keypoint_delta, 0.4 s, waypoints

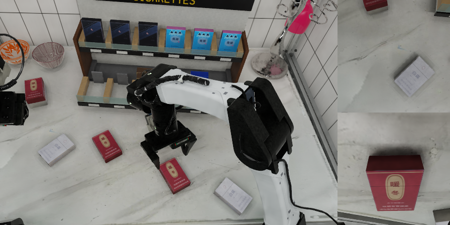R 39 666 340, 16 94 -28, 87 0 49, 84. L -343 523 373, -3 87 49, 100 1 5, 71. Camera 742, 4 80 59, 100 -5 0

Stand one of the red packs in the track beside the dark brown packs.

R497553501498500499506499503 L500500500504500500495500500
